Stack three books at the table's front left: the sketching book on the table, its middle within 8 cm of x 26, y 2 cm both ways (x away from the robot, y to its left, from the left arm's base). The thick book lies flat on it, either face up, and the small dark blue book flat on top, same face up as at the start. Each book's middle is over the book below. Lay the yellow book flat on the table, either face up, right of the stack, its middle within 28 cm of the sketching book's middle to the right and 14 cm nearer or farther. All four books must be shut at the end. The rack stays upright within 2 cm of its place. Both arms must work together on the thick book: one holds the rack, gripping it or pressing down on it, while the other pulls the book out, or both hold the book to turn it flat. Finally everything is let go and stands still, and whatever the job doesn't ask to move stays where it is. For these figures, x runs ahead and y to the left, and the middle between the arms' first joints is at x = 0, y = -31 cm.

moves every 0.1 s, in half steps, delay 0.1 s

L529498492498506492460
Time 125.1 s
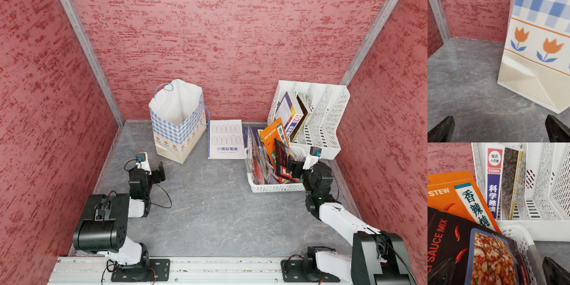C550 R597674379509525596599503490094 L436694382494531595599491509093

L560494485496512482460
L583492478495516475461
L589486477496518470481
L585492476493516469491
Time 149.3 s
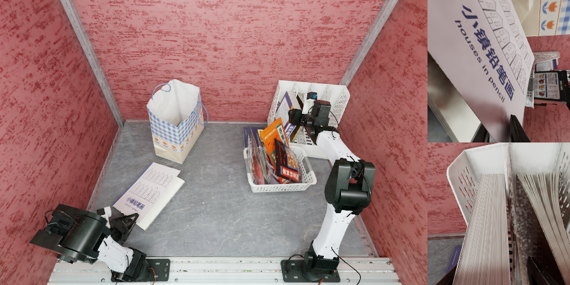C550 R601661435492542590599516501062 L431703326553533578530407519021

R491502506 L521518494491506498500
R490502502 L523518493491506498500
R490502502 L523516493491508498500
R491502504 L523516491491508498500
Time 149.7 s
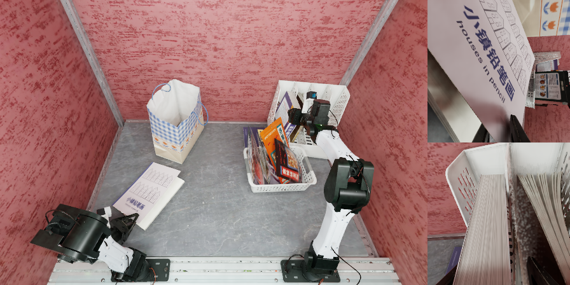C550 R601661436492542590599516501062 L431703326553534578531407520021

R491502504 L523516491491508496500
R491502504 L523516491491508496500
R490502502 L523516491491508498500
R490502502 L523516491491508496500
R492502502 L523516491491508496500
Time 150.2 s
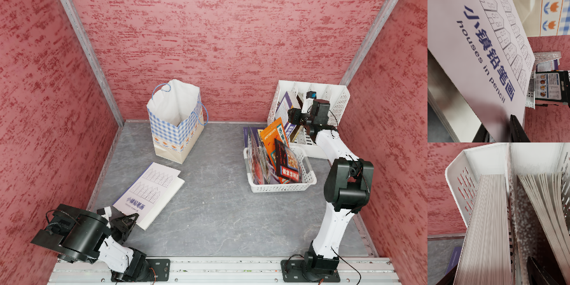C550 R601661436492542590599516501062 L431703326553534578531407520021

R494500501 L523516491491508496500
R496500501 L523516491491508498500
R496500501 L523516491491508498500
R494500501 L521514492491506496500
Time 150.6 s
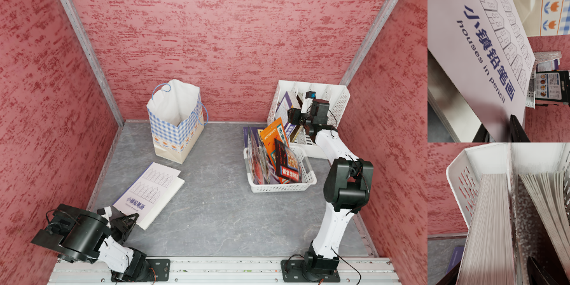C550 R600662436492543590599516501062 L431703326553534578531407520021

R496500501 L521514492491506496500
R494500501 L521512492491506496500
R494500501 L521512492493506495500
R494500501 L521512492493506495500
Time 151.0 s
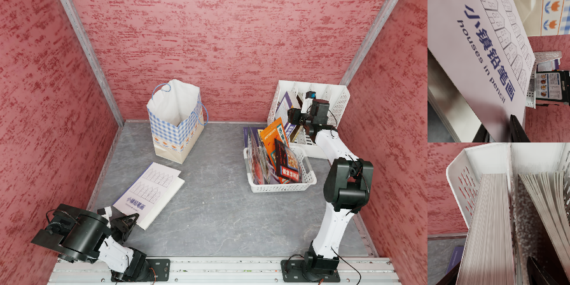C550 R600662436492543590599516501062 L431704326553534578531407520021

R494500501 L521512492493506495500
R496500501 L521512492493506495500
R496500501 L521512492493506495500
L521512492493506495500
L519510492493506495500
L515508493493506495500
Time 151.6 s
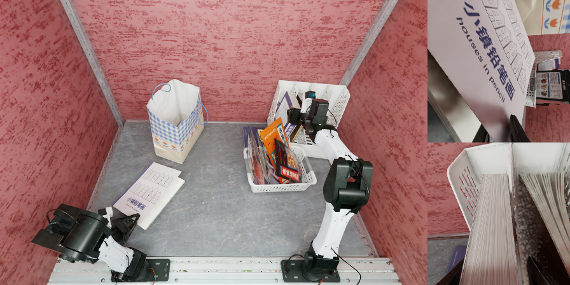C550 R600661436493543590599515501062 L432704326554534577531407520021

L509506494493504497500
L509506494493504497500
L507506494495502497500
L507504494
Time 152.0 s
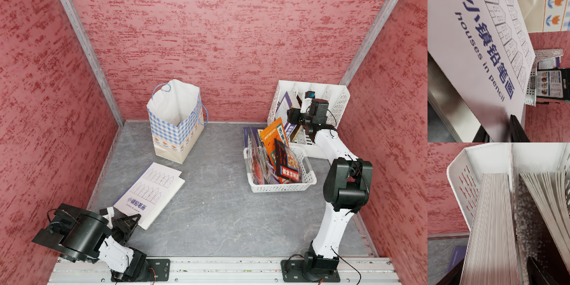C550 R600662436493543590599515501062 L433705326555535576531407520021

L505504495
L503504495
L503504495
L503504495
R500500500500500500460 L498506488492500500500
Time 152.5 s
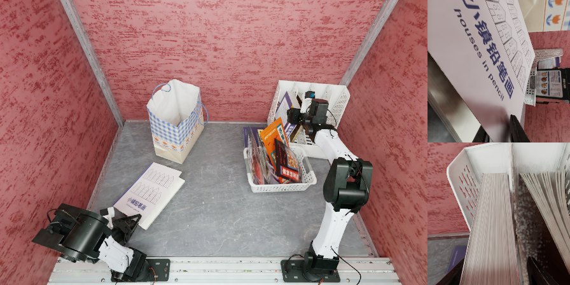C550 R600662436493543590599515501062 L433705326555535576531407520021

R500500500500500500460 L492508479485500499500
R500500500500500500460 L484510475484498499500
R506502501500502500465 L482508471482498500500
R506500501500502500465 L477506470482500500500
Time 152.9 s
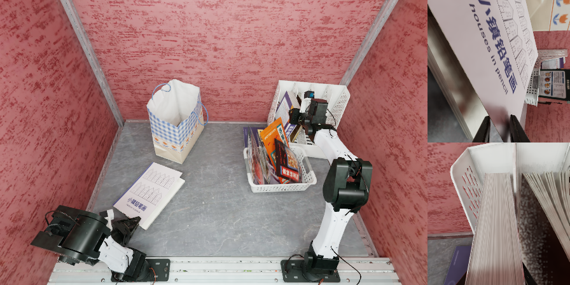C550 R599661436492543590599515501036 L432706323554539574531408526021

R506500501500502500465 L479504470482500500500
R506500501 L485472477489508506500
R506500501 L495440485495516513500
R506502501 L498424492501518516500
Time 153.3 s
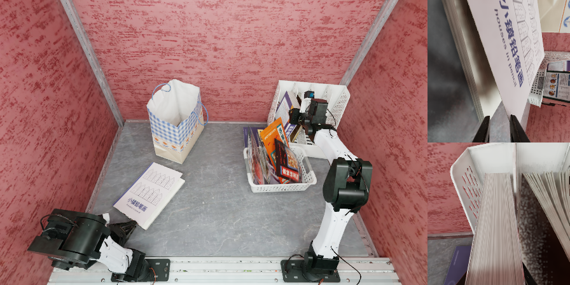C550 R599661436492543590599515501036 L429706320553546571533411532021

R506500501 L511412502508520517500
R506500501 L526408507513524514500
R504500501 L529414510513522512500
R504502501 L537418521521522512500
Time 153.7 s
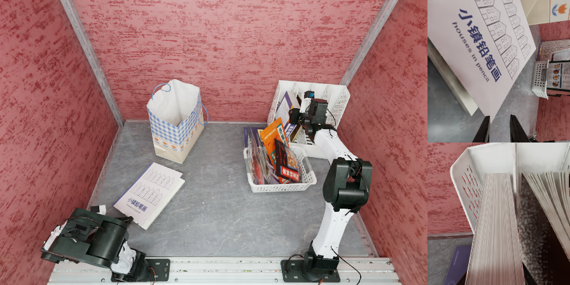C550 R599661436492543590599515501036 L429695320554550567547415525021

R504502501 L546420533529524512500
R506500501 L538436533526518509500
R504502501 L535434540531514510500
R504502501 L534430546535514513500
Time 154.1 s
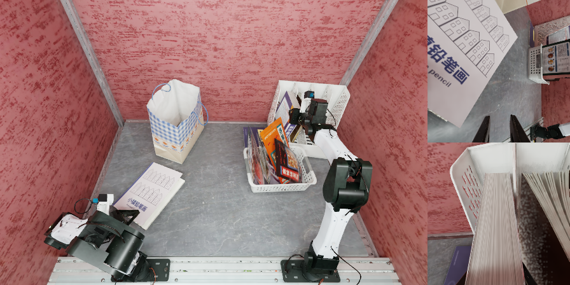C550 R599661436492543590599515501036 L436686323561548563556417509021

R504500501 L527438541531510510500
R506502501 L526434546535510511500
R506500501 L527432552537510511500
R504500501 L522440545533510511500
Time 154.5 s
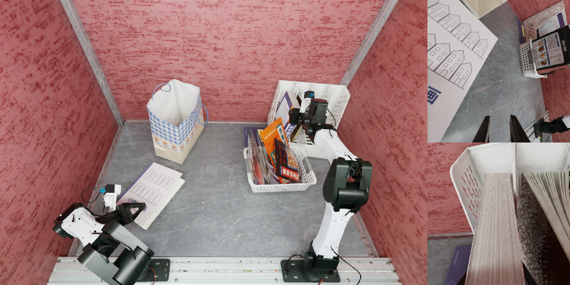C550 R599661436492543590599515501036 L443680328565544562560421492021

R504502501 L522434548537510513500
R504500501 L524428554539510512500
R506500501 L520436549535510511500
R506502501 L518424549541510512500
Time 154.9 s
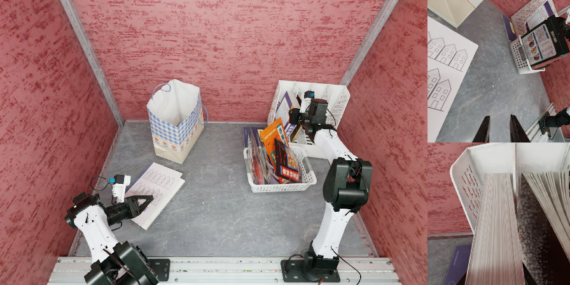C550 R599661436492543590599515501036 L450673333569540560564427475021

R506500501 L519416551544512513500
R504500501 L526404546551520518500
R504500501 L529390539557522521500
R504502501 L523386534559520520500
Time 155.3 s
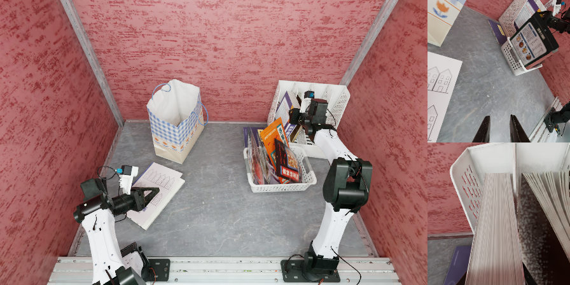C550 R599661436492543590599515501036 L456665337572536559566437459021

R504502501 L528388527560522522500
R504502501 L529386521560524522500
R504500501 L530386518560524524500
R504500501 L530390514558524523500
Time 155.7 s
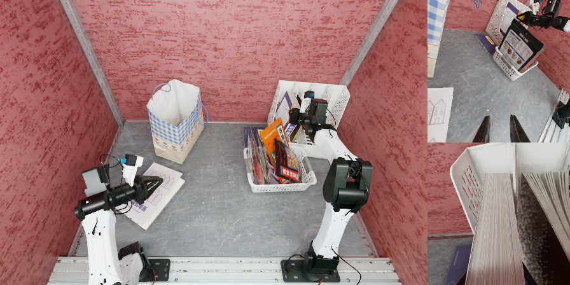C550 R599661436492543590599515501036 L460653340576531558565454439021

L525402513554522522500
L521414512549518520500
L512436510540512514500
L510444510535512513500
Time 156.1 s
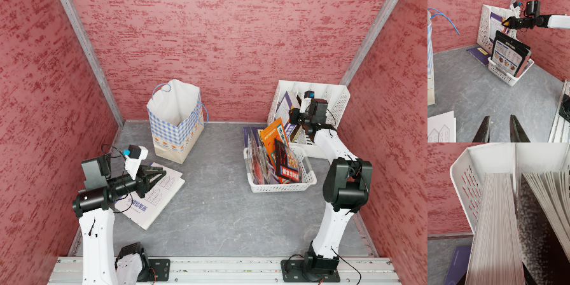C550 R599661436492543590599515501036 L465642341579527555561471426021

L508446509535510513500
L512440508535510513500
L511444506533510511500
L509446506533508511500
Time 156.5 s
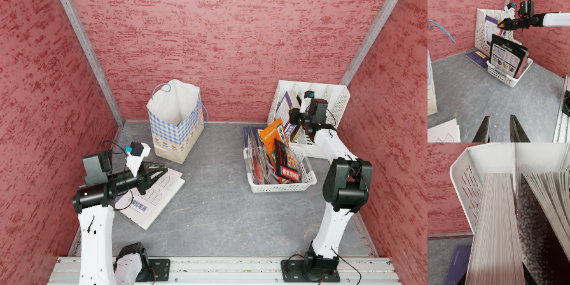C550 R599661436492543590599516501036 L466640342581526553558478422021

L508446507533508511500
L508448507533508511500
L506450507531506510500
L503456505526504509500
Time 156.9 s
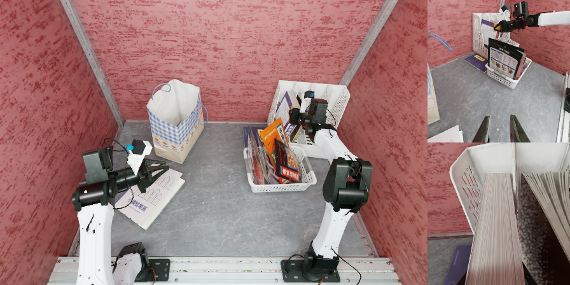C550 R599661436492543590599516501036 L467637342582525551556484419021

L501460504524504507500
L501462504522502508500
L501466504522502506500
L502468502520502506500
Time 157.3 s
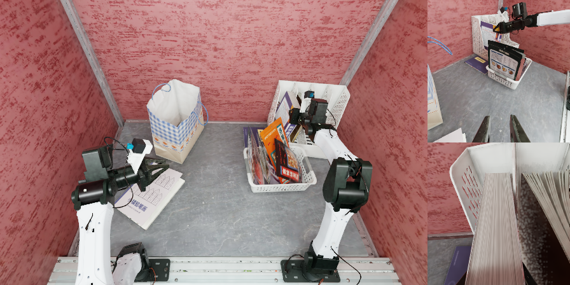C550 R599661436492543590599516501036 L468636343582525551555487418021

L502468502520502506500
L502468502520502506500
L500468502519502504500
L500468502519500504500
L500470502517500505500
L500472502515500505500
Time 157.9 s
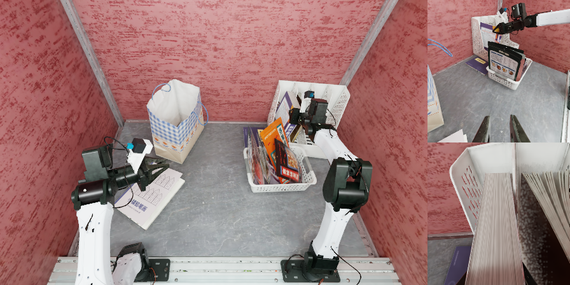C550 R599661436492543590599516501036 L468635343582524551555489417021

L500474502515500503500
L500476502515500503500
L500478502513500503500
L500478500513500503500
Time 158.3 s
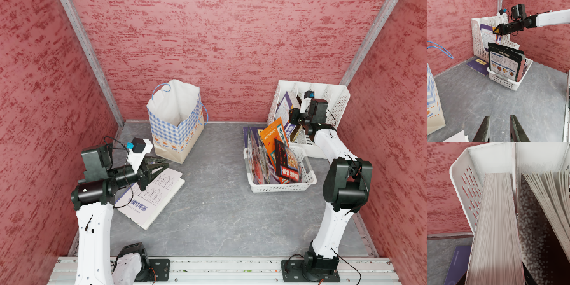C550 R599661436492543590599516501036 L468634343582524552555490417021

L500478500513500503500
L500478500513500503500
L500478500513500503500
L500478500513500503500
L500478500513500503500
L500480500511500504500
L500484500509500502500
L500492502
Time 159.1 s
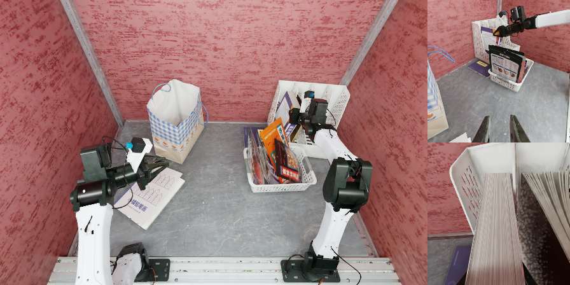C550 R599661436492543590599516501036 L468632343582523552555493417021

hold
hold
hold
hold
